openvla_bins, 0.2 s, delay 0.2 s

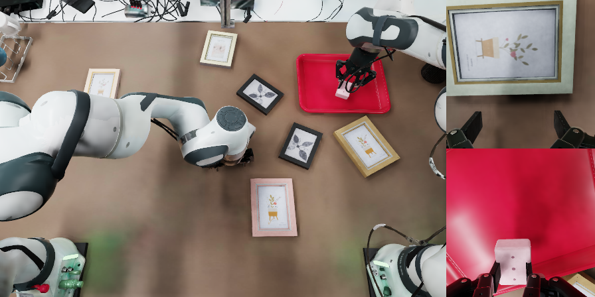R 450 -226 1048, -9 59 81, 92 36 -16, 35. L 26 61 983, 2 38 93, 98 -17 5, 89. Camera 973, -3 -36 -93

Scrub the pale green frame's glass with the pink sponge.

128 131 135 128 128 128 1 128 128 128 128 128 128 255
